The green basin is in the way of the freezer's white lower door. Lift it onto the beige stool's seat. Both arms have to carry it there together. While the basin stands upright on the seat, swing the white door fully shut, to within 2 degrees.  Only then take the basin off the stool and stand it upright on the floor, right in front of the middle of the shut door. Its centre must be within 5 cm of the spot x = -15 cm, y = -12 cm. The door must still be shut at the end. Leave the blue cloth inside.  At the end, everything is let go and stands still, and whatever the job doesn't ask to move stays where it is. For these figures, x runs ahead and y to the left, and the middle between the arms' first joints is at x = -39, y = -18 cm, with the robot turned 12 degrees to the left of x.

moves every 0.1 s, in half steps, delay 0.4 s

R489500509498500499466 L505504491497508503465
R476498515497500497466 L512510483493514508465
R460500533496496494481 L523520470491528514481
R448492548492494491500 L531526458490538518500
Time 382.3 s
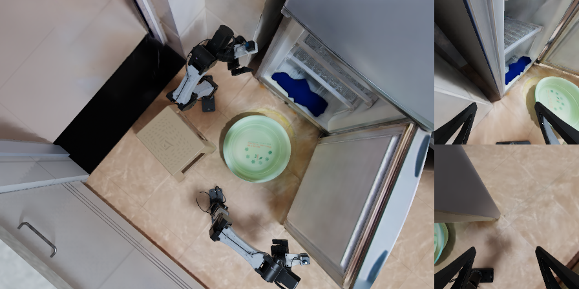C587 R577808156549587502511496401095 L535780357583555507509500400095

R446492560491490489500 L537532453494542519500
R453496564491486489500 L538536449501544517500
R461506565492482491500 L539538446508546513500
R468512565494480494500 L542540449514546509500
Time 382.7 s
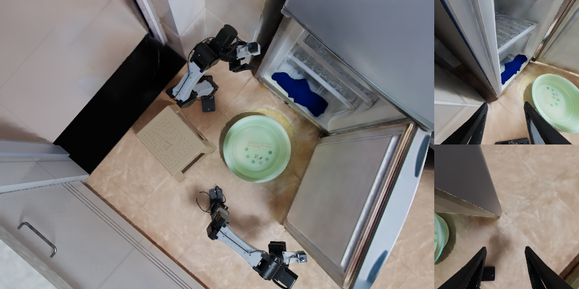C587 R574810159548588502511497401062 L538782354581558498500497400060

R472516565494476494500 L548540451518544504500
R472518565494476494500 L554540453519542500500
R472518565494474494500 L556538451521540494500
R473518567496472494500 L557534449520538490500
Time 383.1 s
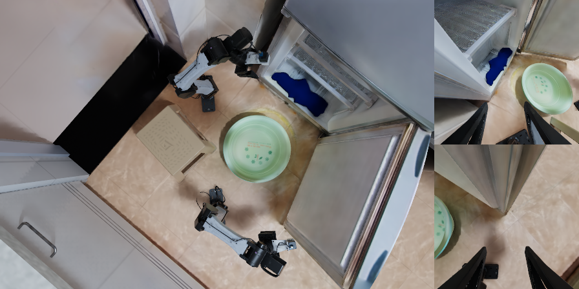C587 R565811170551586503518493402062 L545787345572566477475494403060

R476520566496470494500 L556530447521538488500
R476522566496468494500 L554524444520536485500
R477524564496466494500 L554526440520536485500
R477522564498466493500 L553528437518534485500
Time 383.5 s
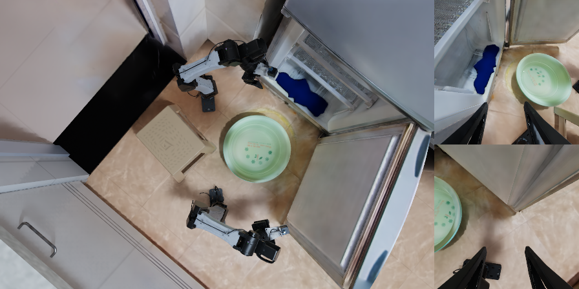C587 R560815181551585509531491405062 L553796335562570465452498412060

R477522564498464493500 L549526434515534486500
R476522566498462493500 L549524434515532486500
R476522566499460491500 L548522432513532485500
R476522566499460491500 L544522430513530487500
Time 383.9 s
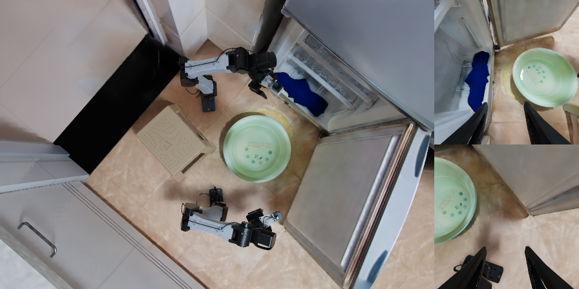C587 R555820192549585518548490413062 L560801325557571459435508424060

R474522565499458491500 L542522430512530489500
R476520566499458489500 L541522427511530491500
R475522563499458489500 L542520425509530492500
R475520563500458487500 L542510425507530492500
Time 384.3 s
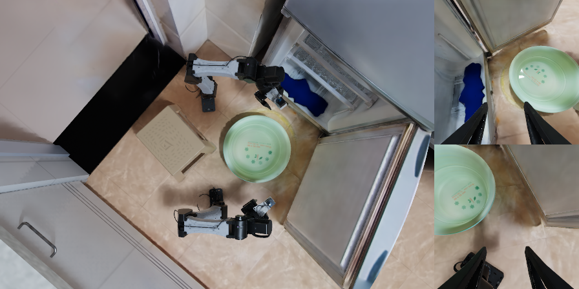C587 R551825203545585528566489425062 L566806313552572453423515438060

R475520563502458488500 L542504425507528492500
R475518563503458486500 L542506425506528496500
R473518563504458487500 L540514425504528499500
R470516564505456485500 L539520429504528506500
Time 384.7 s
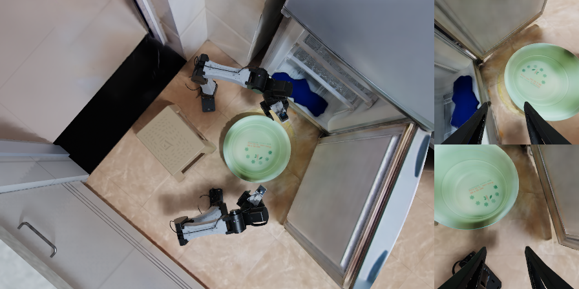C587 R545830214539584538582488444062 L571812301543575450414517452060

R470514564508458484500 L534530431503526511500
R468514565509458484500 L529534432501528517500
R468512565512460483500 L521544437501526523500
R466512565512460483500 L520550441499526529500
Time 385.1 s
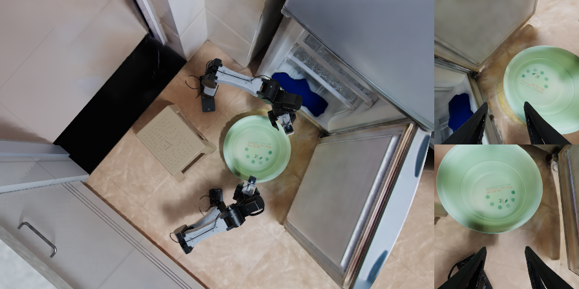C587 R539835224531583547593485465062 L579816289537576447409519464060

R463510566515460482500 L512558451499524535500
R463508566516462482500 L507564460497522539500
R462508563518462483500 L499570472496518543500
R462506563518464483500 L493572483493514546500
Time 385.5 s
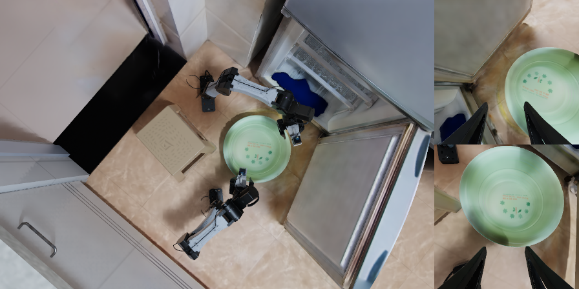C587 R532839233522580556598482488062 L587822279526579445404514475060

R463504559520468484500 L487568494491510547500
R469500555520472485500 L485560501491506546500
R478498547519478487500 L483548507491504541500
R488492536516486489500 L480528504491504533500
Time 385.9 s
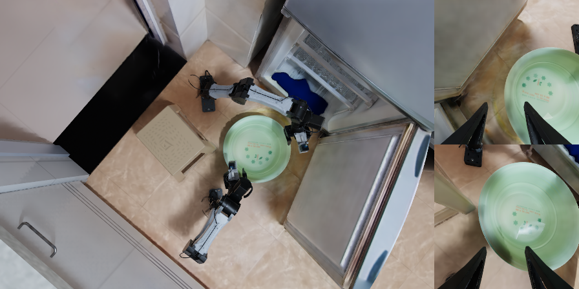C587 R524844242512577563597477509062 L594833273509582444402499482060

R490496530516490491500 L477522501491504528500
R491500527513492492500 L475518500492504525500
R492504523510492495500 L477520501492502525500
R494500523510494495500 L480522502492502523500
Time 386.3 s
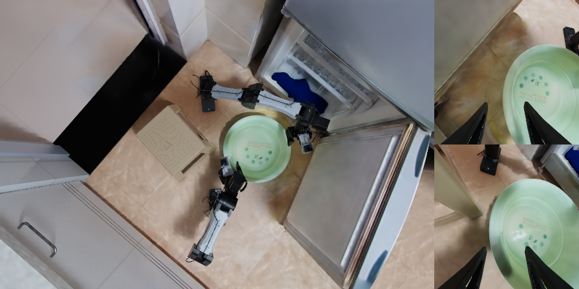C587 R519846248506573568594472521062 L596842273496581442403484484060

R495498522510494495500 L485524501493502521500
R493500521510494495500 L485522501494502519500
R494502519508494496500 L485520499492502518500
R496500518508496496500 L485514501492500516500
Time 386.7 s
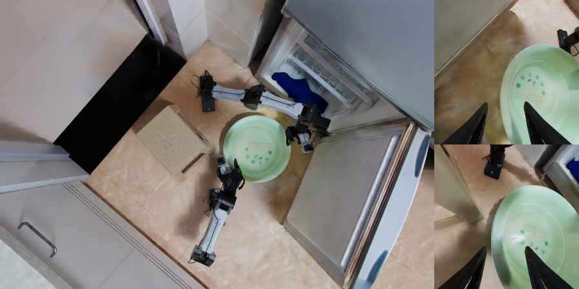C587 R516848251504569572592469525062 L595846273489579440404475485060

R497496514508496496500 L485512501492500516500
R501494511506498496500 L485512501495502515500
R499492508506498496500 L486504497494502511500
R499490508505498497500 L486504497494502511500
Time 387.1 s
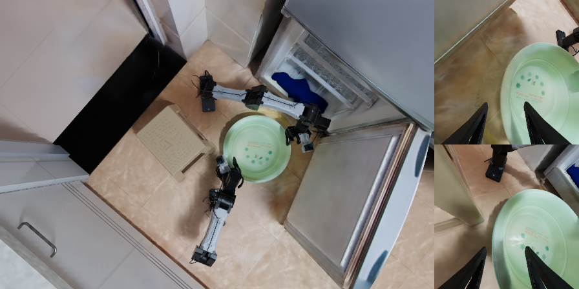C587 R515849253503568573590467527062 L595849273486578439405471485060

R500492506 L486504497494502511500
R501494504 L485504499496502511500
R501496503 L489506501499502510500
L493506502500500506500
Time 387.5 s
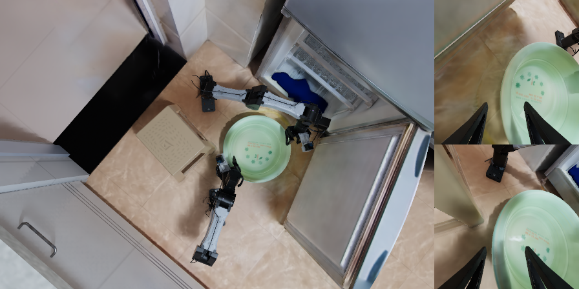C587 R515850254502568574590467528062 L595849274485578439406470484060

hold
L497494501
L502486501
L503482499
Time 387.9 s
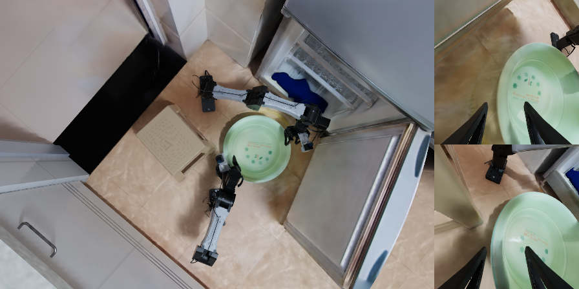C587 R515849255503566575590466528062 L594850273481576438407465486060

L503482499
L503482499
L503484499
L502490501
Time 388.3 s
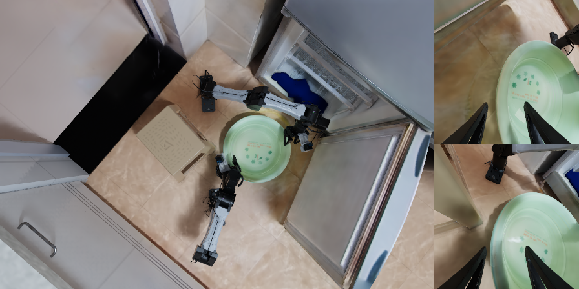C587 R515849255503566575590465528062 L593852273479576438408462486060

hold
hold
L500506500
L500504500
hold
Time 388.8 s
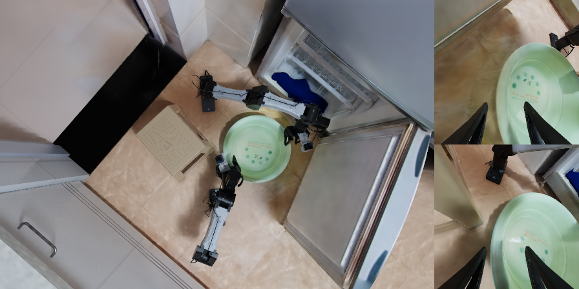C587 R515849255502566575590465528062 L593850273481575437407465486060

hold
hold
R500518506 L497514495
R498534512 L496526488
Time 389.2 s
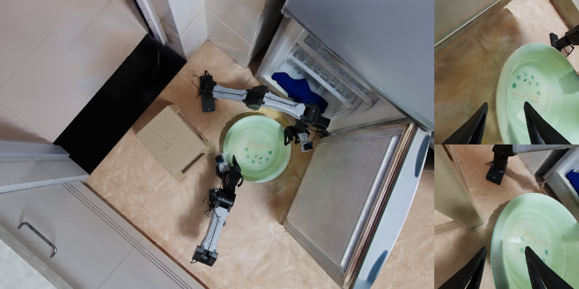C587 R515849255502566575590465528062 L593850273481575437407465486060

R498544518 L495540484
R501538523 L501538479
R504526525505504497500 L502530475498502493500
R508516522505506497500 L503520473497502491500
R510506520508506496500 L504514476497502491500
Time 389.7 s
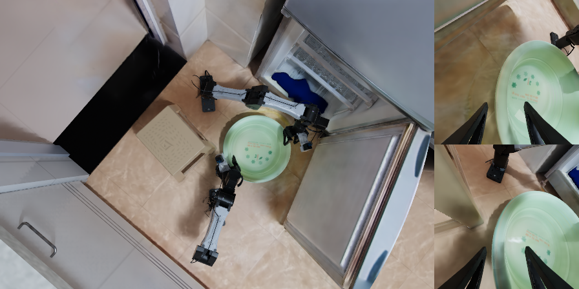C587 R514853255501567574589466529062 L592853274479576438409462485060

R511506518505506497500 L502510482498502493500
R510508514503506497500 L504508482498502493500
R506510513503506499500 L499510483
R507510511501506498500 L495516484
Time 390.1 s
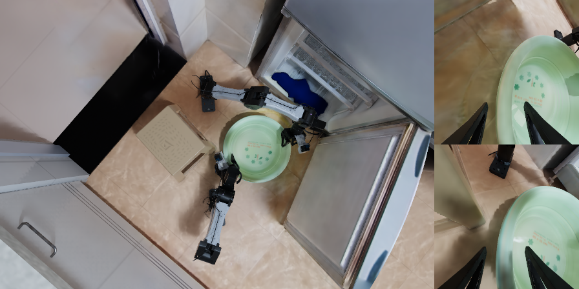C587 R513859257500568574589467531062 L591860272479575438409462484060

R507512511 L495514484
R508508509 L498504487
R508504507 L499498489
R509500505 L498496493
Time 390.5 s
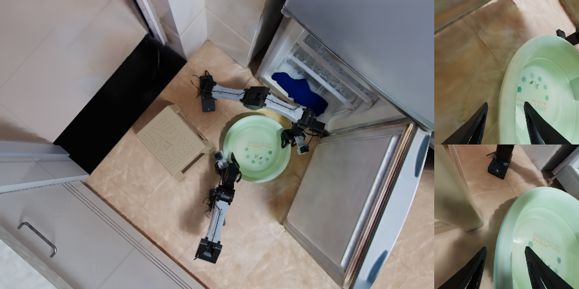C587 R514861259500566575589466530062 L592862270480575437408463485060

R507500504 L496496492
R508502503 L496496492
R508502503 L496496492
R506502502 L496496494
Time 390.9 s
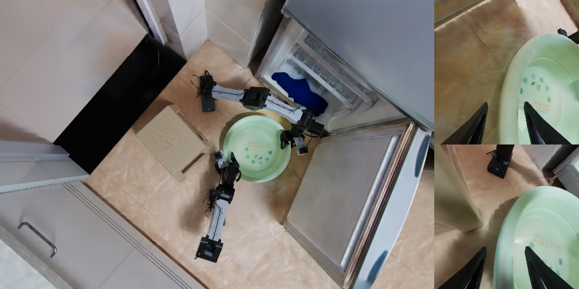C587 R514862259501566575589466530062 L592864269481575437408464485060

R504500501 L497498497
hold
hold
hold
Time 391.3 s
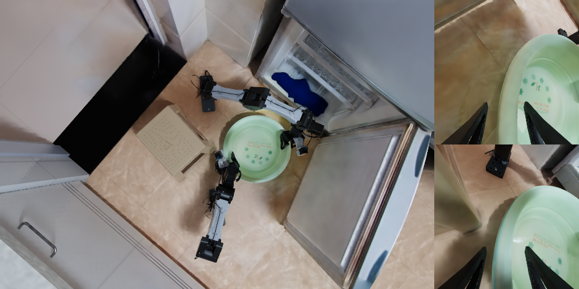C587 R514862260502566575589465528062 L592863269481575437408464485060

hold
hold
hold
hold
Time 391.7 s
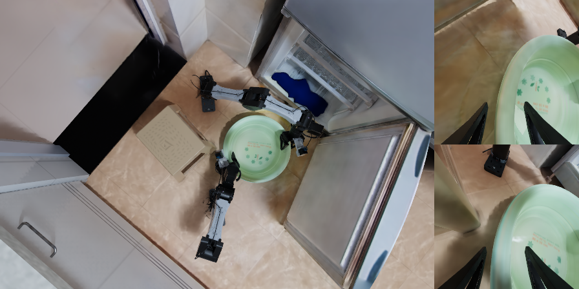C587 R515862260503567575590465527062 L591863268481575437407465486060

R499500502502498501460 L501502503502498501460
R499500502502500501460 L501502503502500501460
R499500502502498501460 L502500501500500500460
R502498501501500498476 L500500500499500502475
R504498501501500498476 L500500500499500502475
R502498501501500498476 L500500500499500502475
hold
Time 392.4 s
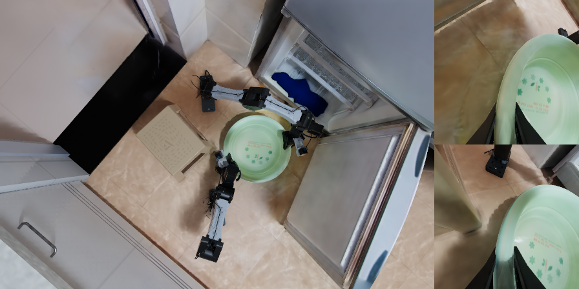C587 R514862260502567575590466528025 L591863268481576437407465485025

hold
hold
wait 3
R497482501 L497488497
R494466500 L494472498
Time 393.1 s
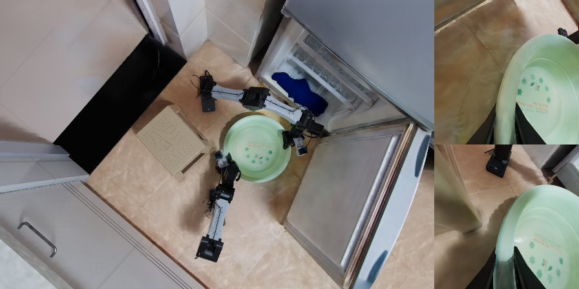C587 R514862260502567574589466529025 L591863269481576438407465485025

R490436499 L487446500497498501490
R488410498501500503490 L483424501497496501490
R485396495499496502490 L478408508496492501490
R485388493500494500490 L481392513497490497490
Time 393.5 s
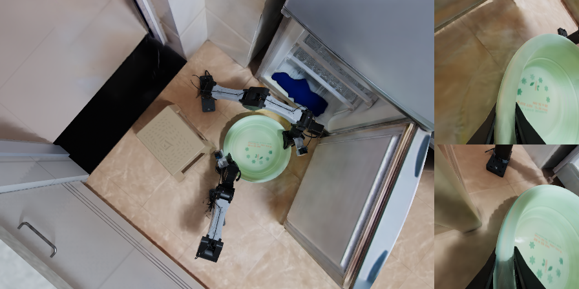C587 R514862259502567574589465529025 L591862269481576438407465485025

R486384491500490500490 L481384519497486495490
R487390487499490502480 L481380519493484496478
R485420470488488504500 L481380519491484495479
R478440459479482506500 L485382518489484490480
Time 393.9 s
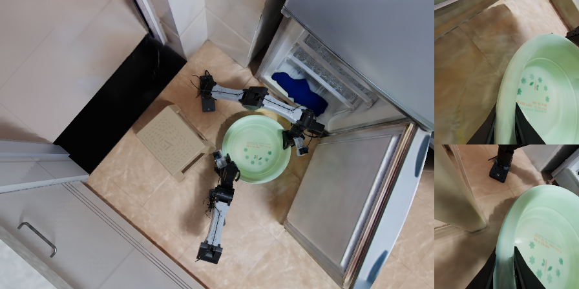C587 R511852259500569573589467532023 L589855269479574437409462486023

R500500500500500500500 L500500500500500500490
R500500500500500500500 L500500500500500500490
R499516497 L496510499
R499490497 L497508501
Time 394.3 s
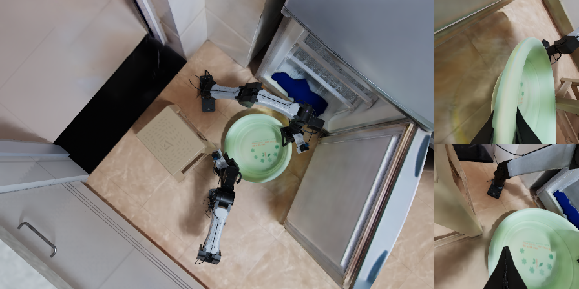C587 R511831260499564577587462532000 L584841271481575437411459478020

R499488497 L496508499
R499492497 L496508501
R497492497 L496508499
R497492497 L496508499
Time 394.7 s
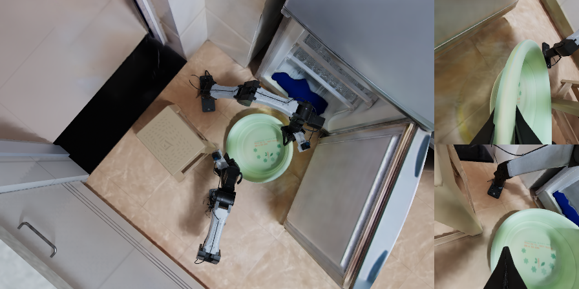C587 R512831260500564577587462532000 L585838272484575436411461477020

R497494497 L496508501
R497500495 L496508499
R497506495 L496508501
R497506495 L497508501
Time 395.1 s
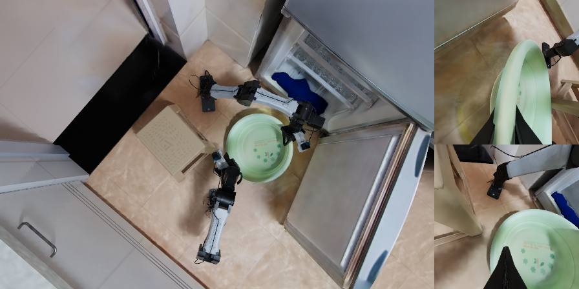C587 R512830260500564577587462532000 L585838272484575436411461477020

R499504497 L498506499
hold
hold
hold
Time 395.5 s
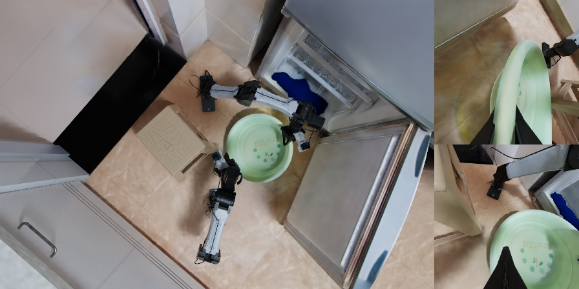C587 R512829260500564577587462532000 L585838272484575436411461477020

hold
hold
R498506499500500500540 L501502503499496502490
R498510499500502500540 L500506506499492504490
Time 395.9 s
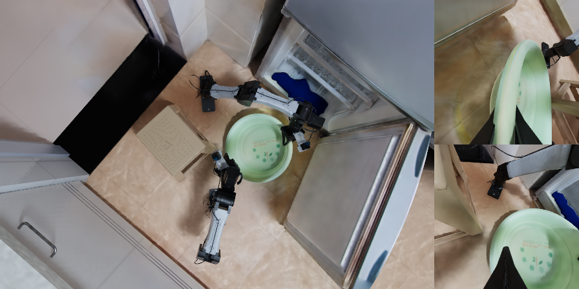C587 R512830260500564577587462532000 L584839272483575436412460477020

R501520498499504502540 L500512513498486506490
R502528494499506502521 L503510518496480505490
R504536493500506500514 L508498522497476497490
R506534494503508499500 L513488523497474491490
R508532496505508497500 L518484523495472490490
R509530497505508497500 L520488522493470489490
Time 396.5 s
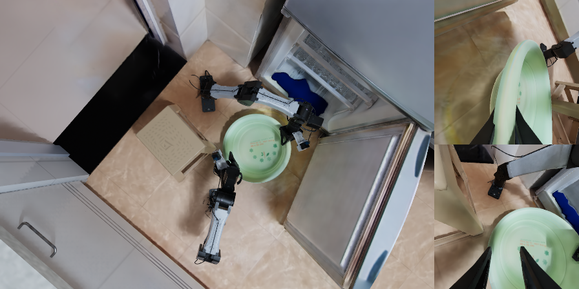C587 R512830259499565576587463532051 L583844273478573435417451473020

R509528497503506497500 L520492522491468491490
R509528497503506497500 L519492519491468491490
R512528496503506497500 L521490520489468488490
R511530493503506499500 L521488518490468486490
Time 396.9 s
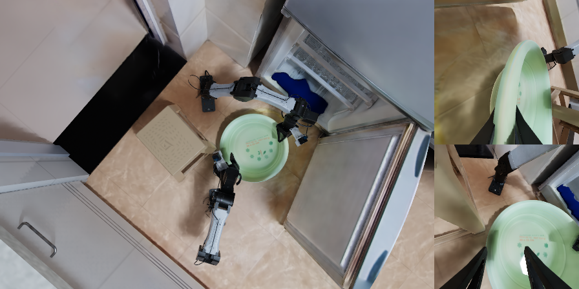C587 R512835258500565576588465531059 L580848277480571433424445465020

R511530493 L523488520488466485490
R513528492 L523488520490468486490
R510520495 L529482514491474482490
R508516496503500499500 L532480513494476481490
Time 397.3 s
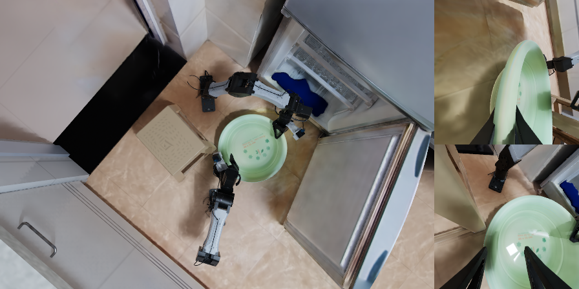C587 R511840257501566575589465530059 L577853282485568428437438453020

R505514497 L532478513494478481490
R503518497 L529478514494478479490
R501520496 L531478515496480480490
R501514498 L534474511497484478490
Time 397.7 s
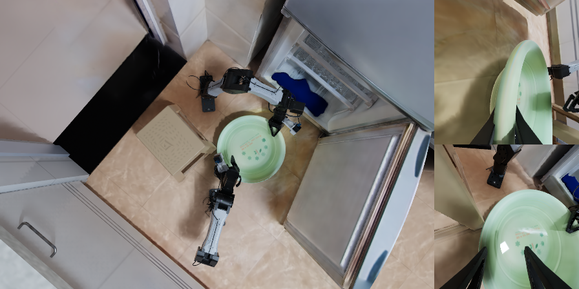C587 R513844255502566575590466527059 L575857285491565425447433448020

R501512498501498496500 L534474511497486478490
R503512497 L532476513497484478490
R504516495 L528476516496482480490
R502516494 L529474514499484478490
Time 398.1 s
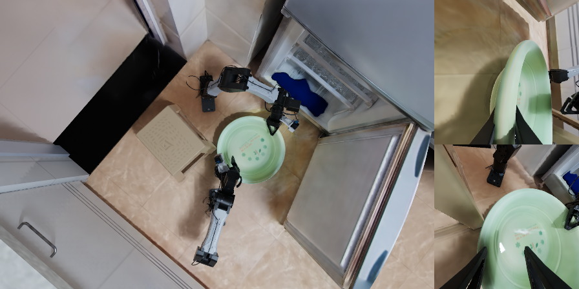C587 R513846254502566575590467527059 L573859287495563423453430446020

R501512498 L532472511501488479490
R500508500 L535470508501490479490
R502506501 L535470508501490479490
R502508501 L535470509501490479490
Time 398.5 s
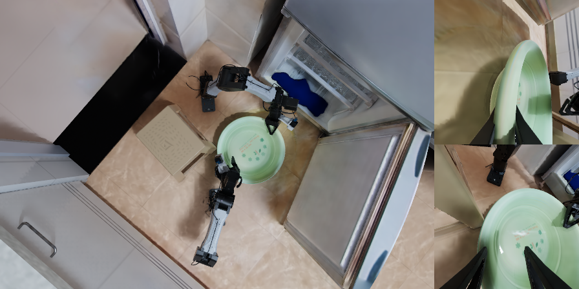C587 R514846254502566575590466527059 L572860288498562421455429446020

R500508500 L533470509501492479490
R500506500 L529472508503494480490
L523478506501496484490
L516486501501498490490
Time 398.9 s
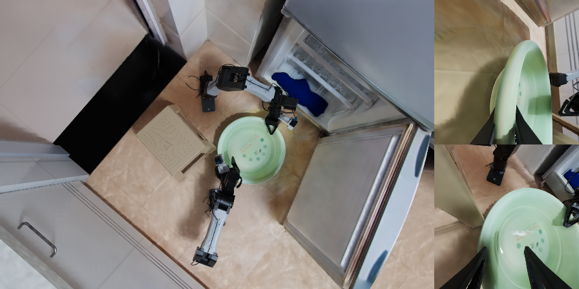C587 R514847254503566575590466527059 L573860288500561421456429445020

L511494499500500494490
L507496498
L507496498
L505496497
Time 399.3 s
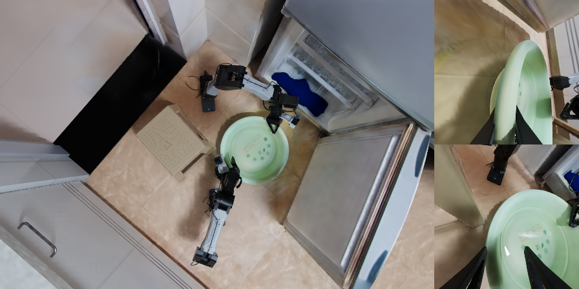C587 R514848254503566575590465528059 L576857289506562422453432443020

L505496497
L505496497
L505496497
L504496499
L504498499
L504498499
L504498499
hold
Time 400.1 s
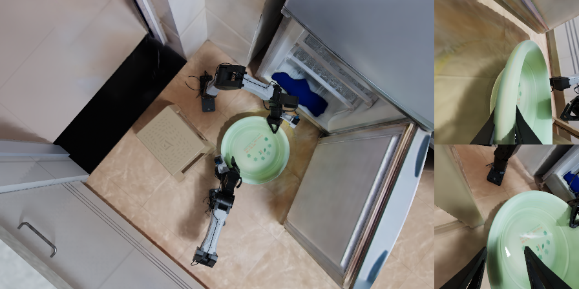C587 R514848254503566575589465528059 L576857289507562422453433443020

hold
hold
L498504499
L497504501
hold
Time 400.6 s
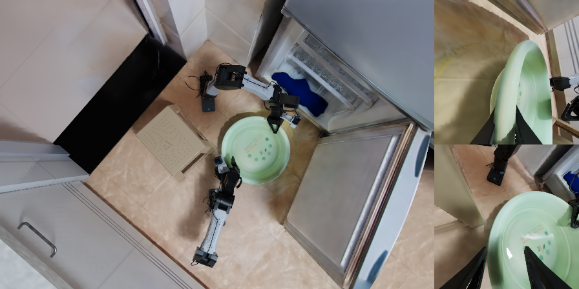C587 R514848254503566575589465528059 L577856289508561421452433443020

L498518499496500507490
L499530497492500510490
L499532497492500512490
L497540497491498516490
L493544496492500518490
L491542495492500516490
L489544496492500518490
L487538496495500515490
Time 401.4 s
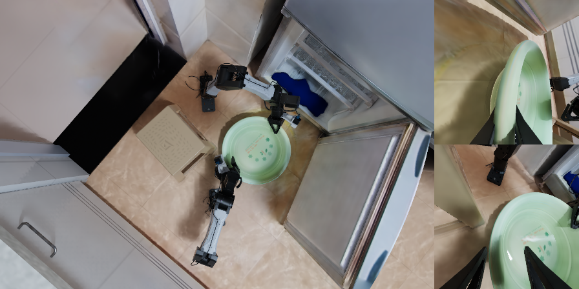C587 R514848254503566575589465528059 L578857289508560420452432445020

L485540495494500517490
L483542494492500516490
L481546494492502518490
L480542496494502517490
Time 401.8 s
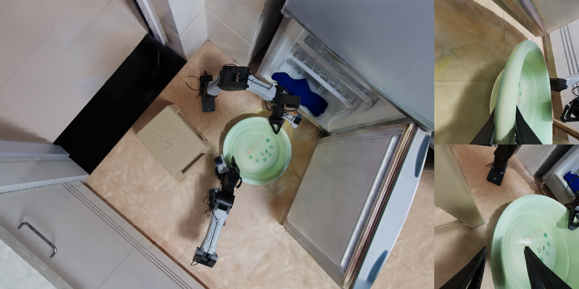C587 R514848254503566575589465528060 L579859289506557418454429447020

L480536497496502513490
L478532497496502511490
L480530497496502511490
L478530495498502512490
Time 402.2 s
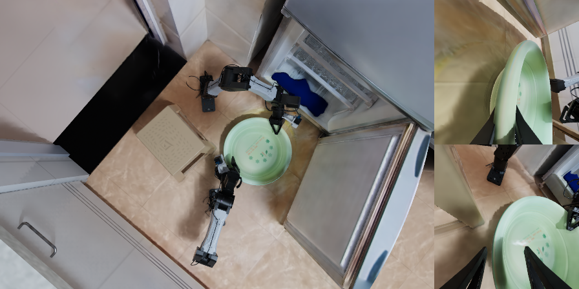C587 R514848254503566575589465528060 L579861288505555417457426448020

L478530495499504510490
L480528497499504510490
L482526498499504508490
L482524498501502509490
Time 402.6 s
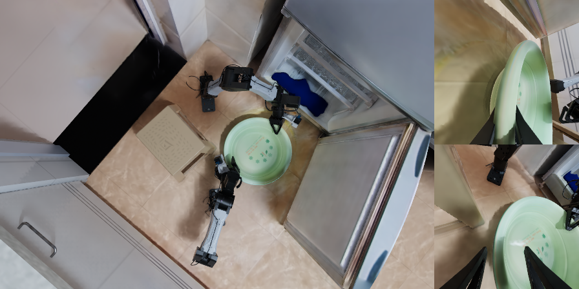C587 R514848254503566575589465528060 L580862289505555417458425448020

L482524498501502509490
L484524499504502508490
L484524499504502508490
L483524501504502508490
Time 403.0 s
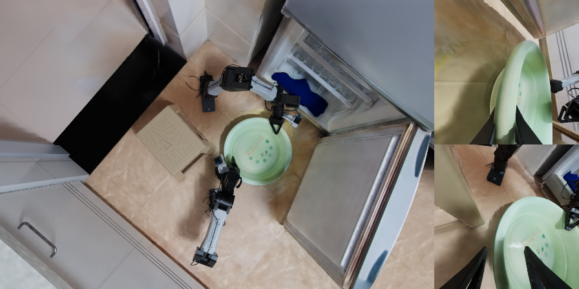C587 R514848254503566575589465528060 L579862288505553415459424450020

L487518500504502506540
L494512500503502503540
L496506501503500503532
L496498501502498507500
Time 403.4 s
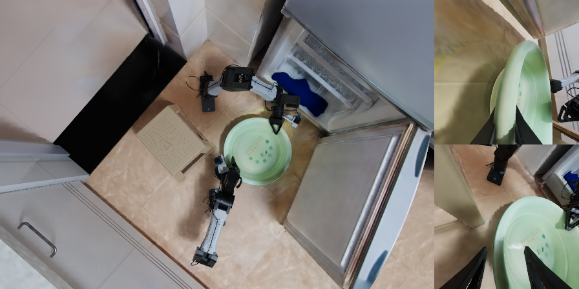C587 R514848254503566575589465528060 L579862288505552415458424451020

R502504501499498502500 L499498497504502506500
R501510503 L503500492507508504500
R501518504 L512500483511516497500
R497524508 L515504475515524494500
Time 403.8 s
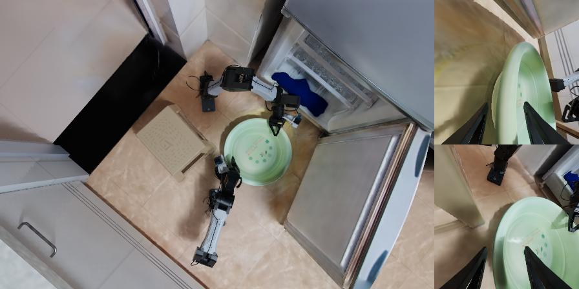C587 R514848254503566575589465528060 L580863288506552415454426452059

R500522513 L510506470517528493500
R503518516505496497500 L504510470519530494500
R504514518505496497500 L499512470521530494500
R504514518505496497500 L497512470523530495500
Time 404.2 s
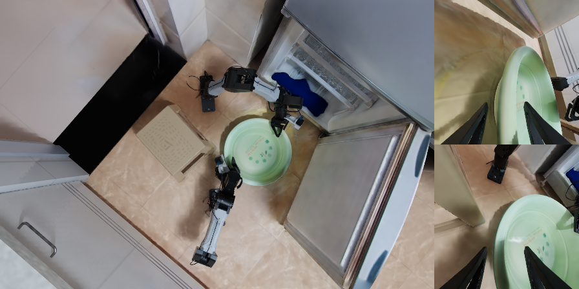C587 R514850253502567574590466528060 L584862286505552415445430454059

R504512520507496498500 L493512470523532495500
R504514518507496498500 L489512469522532497500
R504516518507496498500 L486514472522530497500
R504510520508496496500 L481514475523528499500
